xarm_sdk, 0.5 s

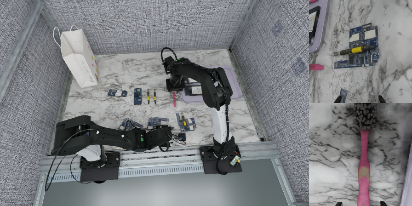R 374 -112 40, 3 1 -100, -1 -100 -1, 35. L 102 -69 98, 44 -64 -63, -85 -7 -53, 33. Camera -169 23 902, 48 -1 -88, -6 -100 -2
right.set_servo_cartesian([373.5, -111.9, 40.5, -179.2, -1.9, -0.6])
right.set_gripper_position(323)
left.set_servo_cartesian([102.4, -68.9, 98.2, -139.8, -35.0, -111.1])
left.set_gripper_position(302)

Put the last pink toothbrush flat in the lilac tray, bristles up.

right.set_servo_cartesian([364.4, -116.1, 12.2, -180.5, 1.3, -0.5])
right.set_gripper_position(331)
left.set_servo_cartesian([102.4, -68.8, 97.4, -139.9, -34.9, -111.0])
left.set_gripper_position(310)
